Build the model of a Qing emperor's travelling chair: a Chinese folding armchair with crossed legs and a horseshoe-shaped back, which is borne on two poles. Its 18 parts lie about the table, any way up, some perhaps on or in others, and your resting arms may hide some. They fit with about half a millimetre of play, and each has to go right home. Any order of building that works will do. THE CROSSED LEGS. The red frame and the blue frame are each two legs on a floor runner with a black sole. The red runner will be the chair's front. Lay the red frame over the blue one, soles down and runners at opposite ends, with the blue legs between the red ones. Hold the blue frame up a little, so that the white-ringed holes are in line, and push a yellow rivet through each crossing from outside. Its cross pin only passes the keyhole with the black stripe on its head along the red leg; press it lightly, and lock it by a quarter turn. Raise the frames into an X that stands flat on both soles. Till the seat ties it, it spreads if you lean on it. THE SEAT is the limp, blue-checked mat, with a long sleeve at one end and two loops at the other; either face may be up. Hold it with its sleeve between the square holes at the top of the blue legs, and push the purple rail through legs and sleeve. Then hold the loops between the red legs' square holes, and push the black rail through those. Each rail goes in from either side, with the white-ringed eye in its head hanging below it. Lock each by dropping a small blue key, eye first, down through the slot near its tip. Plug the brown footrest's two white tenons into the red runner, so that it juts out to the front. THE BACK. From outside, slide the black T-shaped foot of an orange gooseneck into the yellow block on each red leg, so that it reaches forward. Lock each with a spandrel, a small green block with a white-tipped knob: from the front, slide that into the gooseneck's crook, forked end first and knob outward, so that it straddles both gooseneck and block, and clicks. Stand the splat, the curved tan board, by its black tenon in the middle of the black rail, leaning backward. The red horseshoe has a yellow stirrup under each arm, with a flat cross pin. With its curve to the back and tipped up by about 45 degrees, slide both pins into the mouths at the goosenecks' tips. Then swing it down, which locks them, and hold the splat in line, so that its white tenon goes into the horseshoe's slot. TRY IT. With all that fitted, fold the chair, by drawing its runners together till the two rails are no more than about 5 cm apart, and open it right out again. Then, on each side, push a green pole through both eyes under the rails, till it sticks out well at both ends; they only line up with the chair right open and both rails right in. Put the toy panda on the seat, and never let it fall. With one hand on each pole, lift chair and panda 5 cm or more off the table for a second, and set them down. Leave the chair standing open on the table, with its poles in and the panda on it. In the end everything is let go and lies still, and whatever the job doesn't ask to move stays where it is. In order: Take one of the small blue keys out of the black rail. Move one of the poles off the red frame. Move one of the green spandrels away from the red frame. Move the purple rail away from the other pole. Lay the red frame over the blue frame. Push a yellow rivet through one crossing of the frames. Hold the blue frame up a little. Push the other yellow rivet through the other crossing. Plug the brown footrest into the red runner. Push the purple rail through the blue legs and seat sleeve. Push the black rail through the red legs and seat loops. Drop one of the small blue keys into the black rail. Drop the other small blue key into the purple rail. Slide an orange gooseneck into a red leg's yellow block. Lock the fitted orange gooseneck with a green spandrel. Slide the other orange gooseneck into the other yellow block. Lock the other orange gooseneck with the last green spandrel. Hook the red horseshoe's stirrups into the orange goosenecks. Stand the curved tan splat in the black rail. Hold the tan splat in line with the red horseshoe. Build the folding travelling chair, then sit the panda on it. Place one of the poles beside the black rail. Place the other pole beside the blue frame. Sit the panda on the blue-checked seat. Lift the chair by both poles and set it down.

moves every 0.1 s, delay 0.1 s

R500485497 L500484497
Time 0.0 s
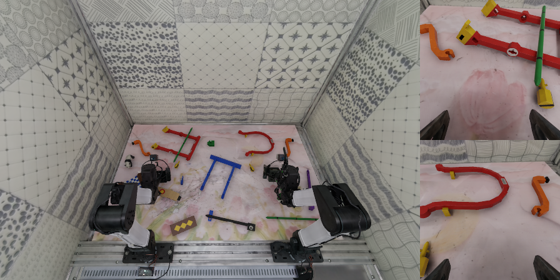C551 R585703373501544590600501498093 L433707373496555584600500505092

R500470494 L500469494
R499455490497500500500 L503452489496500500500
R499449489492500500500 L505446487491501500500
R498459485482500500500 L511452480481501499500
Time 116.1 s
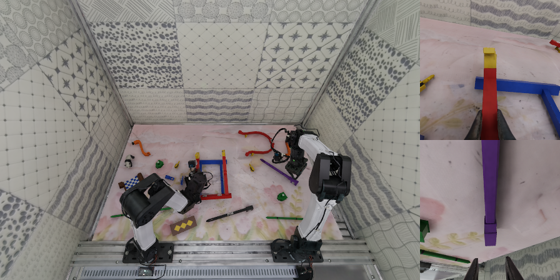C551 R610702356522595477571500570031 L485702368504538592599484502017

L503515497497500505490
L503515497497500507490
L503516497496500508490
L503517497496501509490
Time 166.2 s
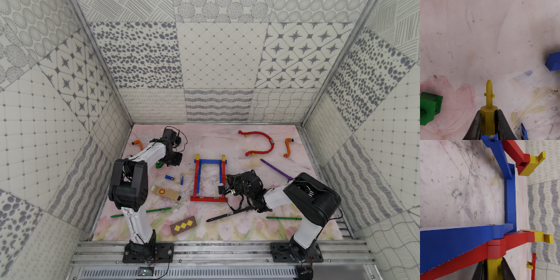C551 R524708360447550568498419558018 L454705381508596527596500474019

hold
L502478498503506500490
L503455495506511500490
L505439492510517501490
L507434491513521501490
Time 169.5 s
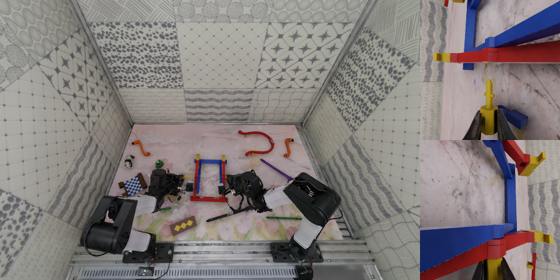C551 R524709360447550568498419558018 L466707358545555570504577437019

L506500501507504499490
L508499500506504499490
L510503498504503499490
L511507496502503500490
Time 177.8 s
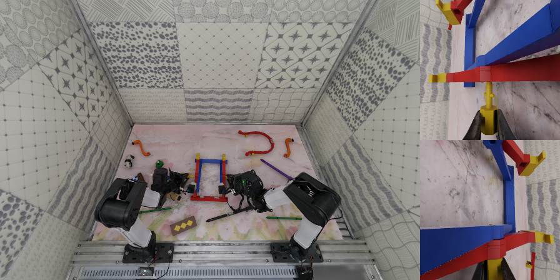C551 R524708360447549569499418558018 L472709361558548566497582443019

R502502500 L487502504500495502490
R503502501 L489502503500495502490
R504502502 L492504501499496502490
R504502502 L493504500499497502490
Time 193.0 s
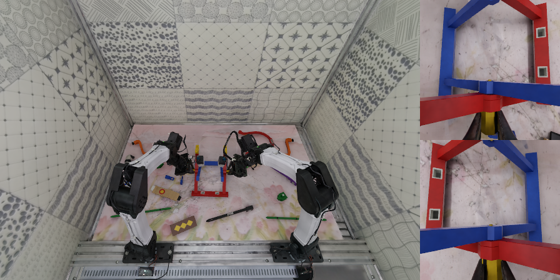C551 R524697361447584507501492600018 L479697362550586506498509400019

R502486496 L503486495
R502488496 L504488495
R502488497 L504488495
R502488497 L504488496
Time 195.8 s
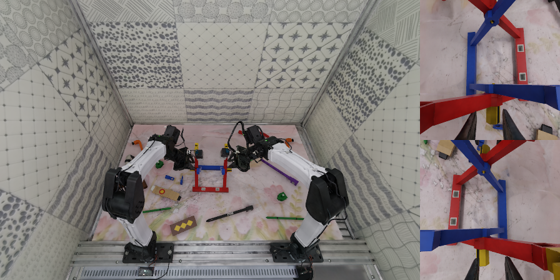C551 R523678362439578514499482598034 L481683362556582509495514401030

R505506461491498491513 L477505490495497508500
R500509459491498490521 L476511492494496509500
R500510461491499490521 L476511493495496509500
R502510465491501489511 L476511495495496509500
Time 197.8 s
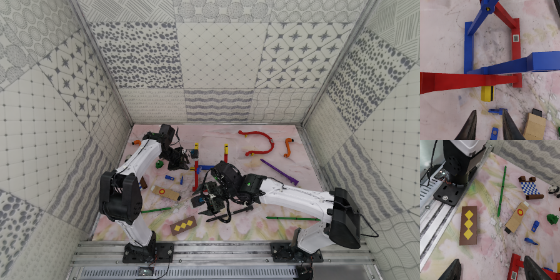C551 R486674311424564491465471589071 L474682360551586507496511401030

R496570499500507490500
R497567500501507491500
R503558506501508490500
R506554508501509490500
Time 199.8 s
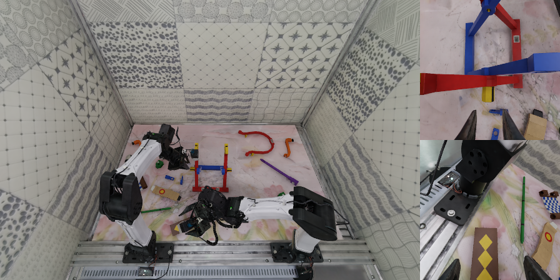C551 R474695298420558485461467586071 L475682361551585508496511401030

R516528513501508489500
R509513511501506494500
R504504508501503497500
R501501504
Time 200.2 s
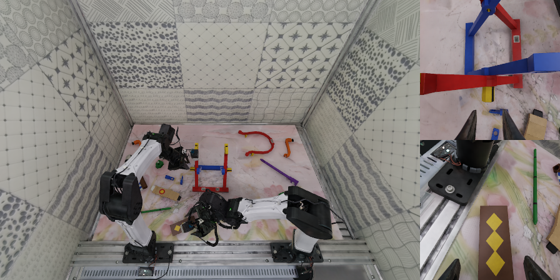C551 R478703301426567490463472588071 L475682361551585508496511401030

hold
R498498500
R497497500
R497497500
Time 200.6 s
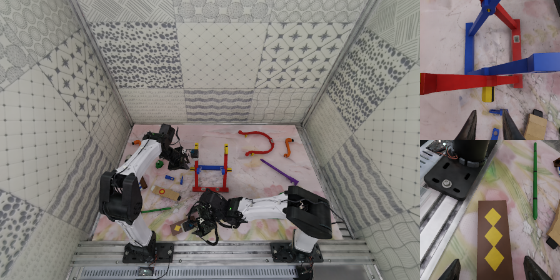C551 R479704302427568491463472589071 L475682361551585508496511401030

R497496500
R497496500
R497496500
R498497499
R499498499
hold
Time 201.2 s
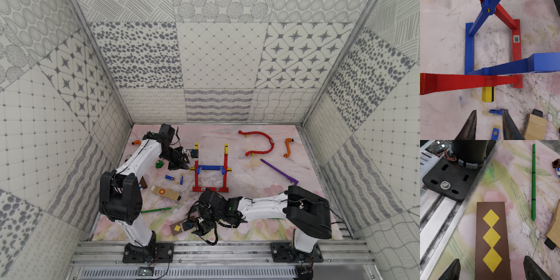C551 R478704302427568491463472589071 L475682361551585508496511401030

hold
hold
hold
hold
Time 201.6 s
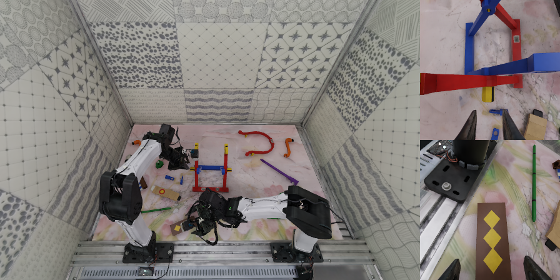C551 R478703301427568491463472589071 L475682361551585508496511401030

R494506500
R489511500
R485514500
R486512501
R488506501502501502500
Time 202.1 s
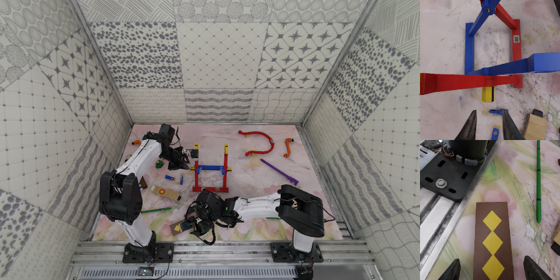C551 R476707302428569490462474589071 L475682361551585508496511401030

R488502500502501503491
R489503499502501502491
R489504498502502502494
R490505498
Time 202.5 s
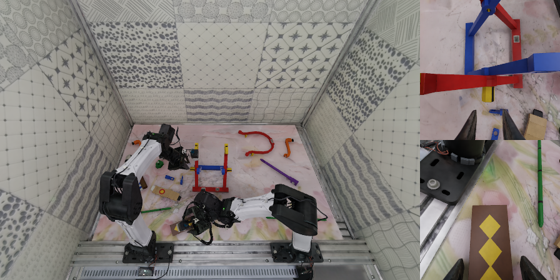C551 R474709303427568490462473589063 L475682361551585508496511401030

R490505498
R491504499
R493501500
R495500499
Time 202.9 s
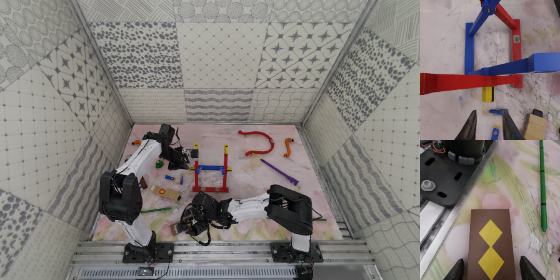C551 R472711302427568491462472588062 L475682361551585508496511401030

R496499499
R496500499
R497500499
R498500499
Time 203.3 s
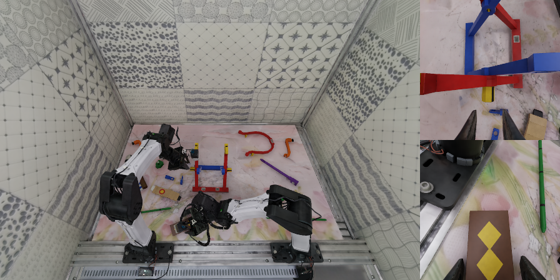C551 R471711302427568491463471588062 L475682361551585508496511401030

hold
hold
hold
R500501500499500499460
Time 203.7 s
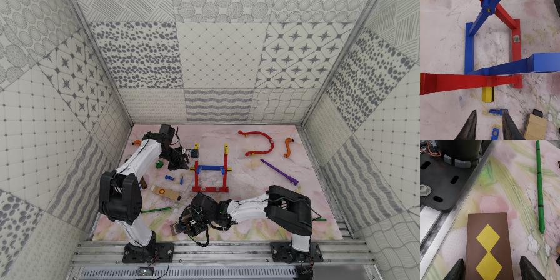C551 R471711302426567493464471589062 L475682361551585508496511401030

R501501499499499499460
R501501499499499499460
R501502499499499499460
R501502499499499499460
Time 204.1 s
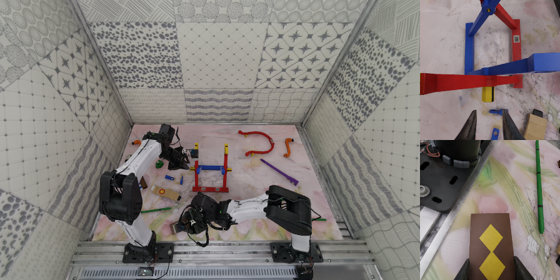C551 R470711302426567493465471589046 L475682361551585508496511401030

R501501499
R501501499
R502492499
R501481499
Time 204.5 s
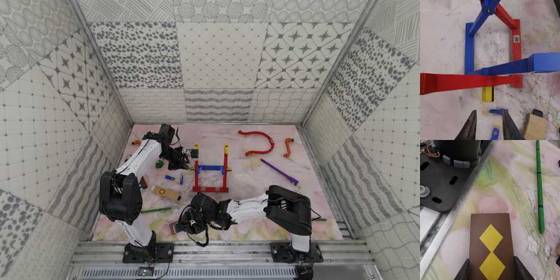C551 R470711302426567493465471589046 L475682361551585508496511401030

R502472499
R502463500
R500464500501500503490
R497469501502500505490
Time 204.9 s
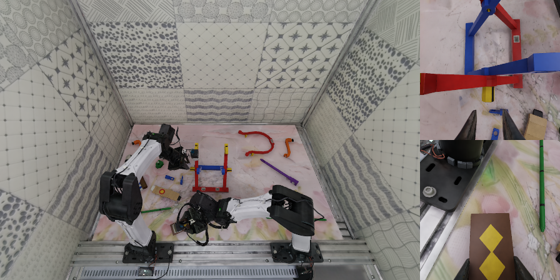C551 R471708302429570491463474589046 L475682361551585508496511401030

R498479501502500504490
R499485501501500503490
R498484501502500504490
R496483501502500505490
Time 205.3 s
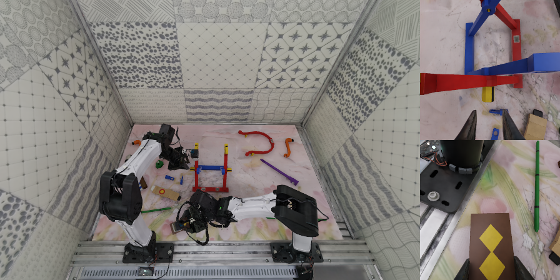C551 R471706302430570491463474589046 L475682361551585508496511401030

R496483501502500505490
R497487501502500504490
R497492501
R498498501
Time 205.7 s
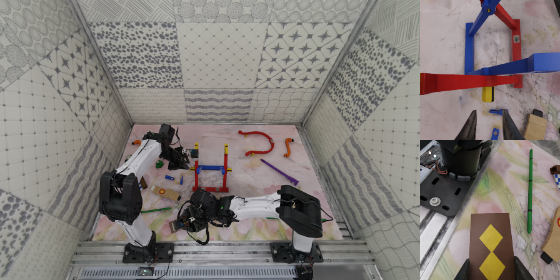C551 R471702302427568492464472589046 L475682361551585508496511401030

hold
hold
hold
hold
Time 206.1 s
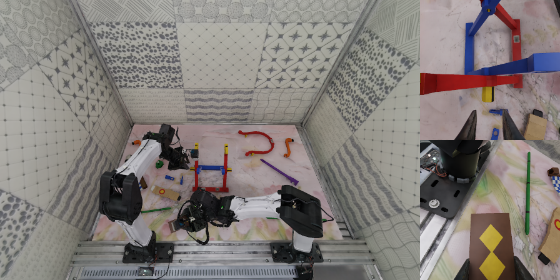C551 R471701302427567492464471589046 L475682360551585508496511401030

hold
hold
R511485507497502505490 L507481492504500494507
R521468515495505511490 L514461484507499488507
R530452520493507516490 L521444477511500482512
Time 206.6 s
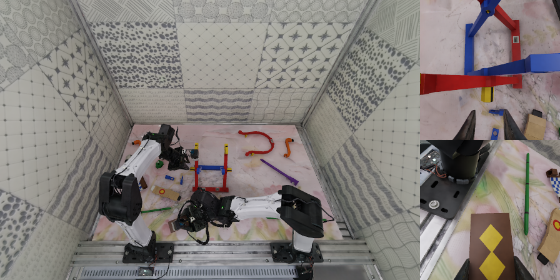C551 R472700302425566492465471589046 L475680359553584509497512401034

R530442525492508520490 L526436477512500479508
R528441523492506521490 L529438476510503478512
R529447519492504520490 L531442477508504478508
R530451517493503518490 L530443477507505478512
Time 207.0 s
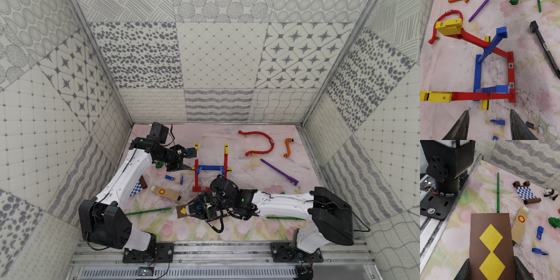C551 R481681311413550498480468593046 L480660351568571519500526403049

R530451516494502518490 L530441477507506477508
R530450516495501517490 L529438476507508477512
R531450517496500517490 L529436477507509478508
R531451517497499516490 L529433478507511478507
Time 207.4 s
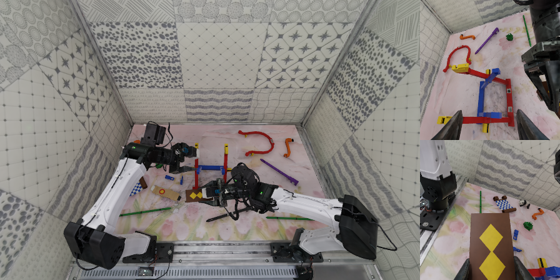C551 R490666318406534502490467594046 L487645343580556520501533405062

R531453516498499515490 L528430478508512478500
R531454515499498514490 L527429477508513479500
R531452515501498513490 L527429475508514480500
R527453513502497512490 L520448483506510485500
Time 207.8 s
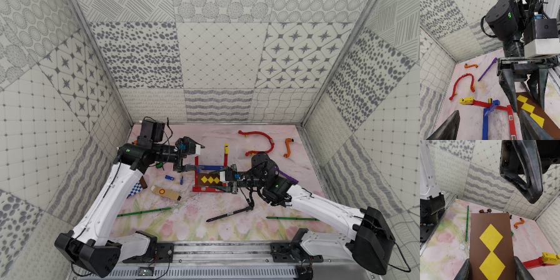C551 R502648326401516506500465594046 L495625335593536512497539408069

R523453511503497511490 L512468491504506490500
R519458508503496509490 L505485499502502495500
R513471505502496506490 L504490502502501497500
R512477504501497505490 L504492502502501498500
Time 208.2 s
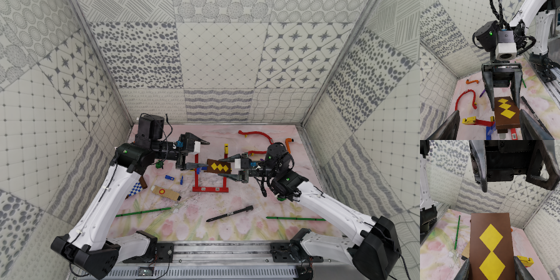C551 R509635331400505507504460592046 L498616331596527507495542409069

R511481504501498504490 L504493503503501498500
R511481506501499503490 L503494502503501499500
R510480506501499503490 L503496503
R508483504501499503490 L502498502
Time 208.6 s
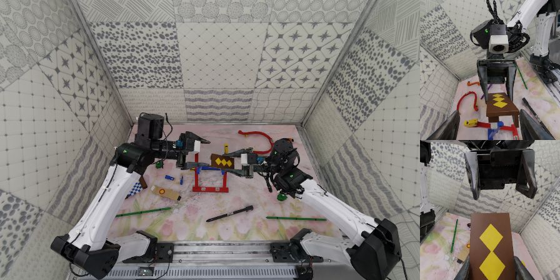C551 R512630333400501506505458591046 L499614331596525507495544410069

R507487504 L501501502
R507490504
R507489505500500502490
R507489505
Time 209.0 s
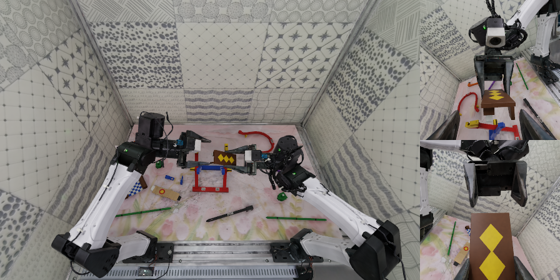C551 R514626334400499505505456590046 L499614332597525507495544410069

R506491505
R505493504
R503495503
R502498503
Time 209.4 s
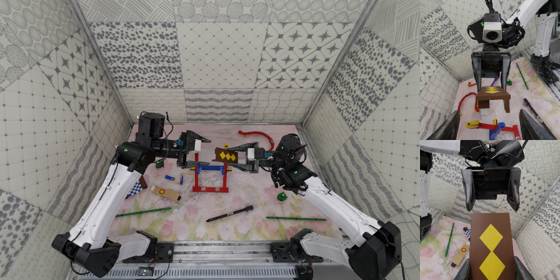C551 R515624334400498505505455589046 L499614332597525507495544411069

R502498503
R502498503
R502499503
R501501503
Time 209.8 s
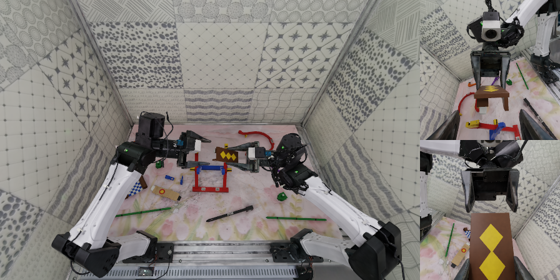C551 R515623335400497505505455589046 L499614332597525507494544411069

R500502502
R500502501
R500502501
R500503501
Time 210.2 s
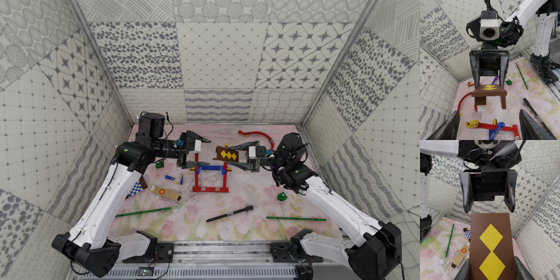C551 R515623335400497505506456590046 L499614332596525507494544410069

R500502501
R499502501
hold
hold
hold
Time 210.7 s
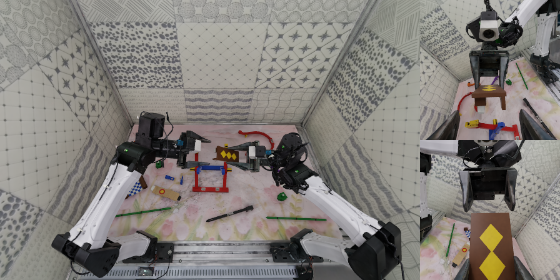C551 R515624335400498505506457590046 L499614331596525507494544410069

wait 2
L508501501499499499500
L514503501
L518504502499498498500
L517506504498496499500
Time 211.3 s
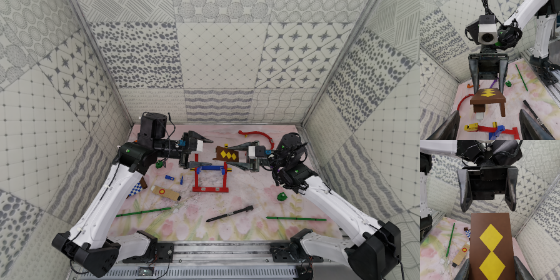C551 R515624335400498505505457590046 L501614331597525505494544410069

L512504506499495499500
L509501505500496499493
L508502505501496499493
L509503504500497499495
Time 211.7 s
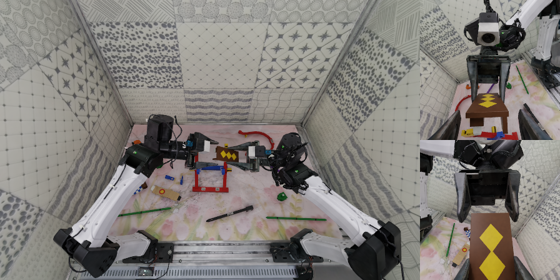C551 R515624335400498505505457590046 L506615331597524506495543410065

L510505504
L509504504
L507504504
L504505505
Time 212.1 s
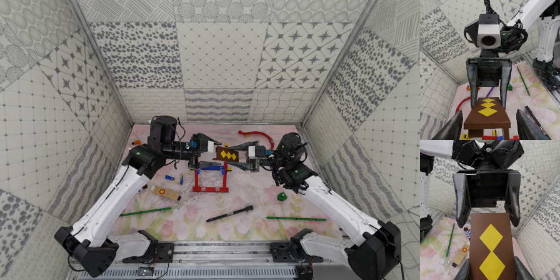C551 R515624335400498505505457590046 L508615331597523507496543410062

L503505505
L502506504
L502506504
L502506504
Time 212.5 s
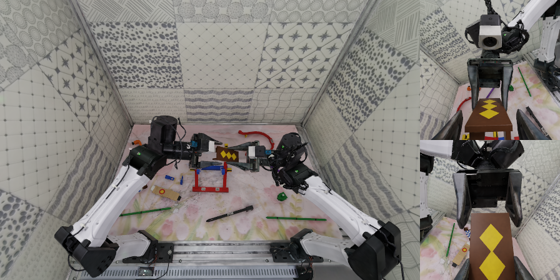C551 R515624335400498505505457590046 L508615331597523507496543410062

L502504503
L501501502
L501501501
L500501500500500500460
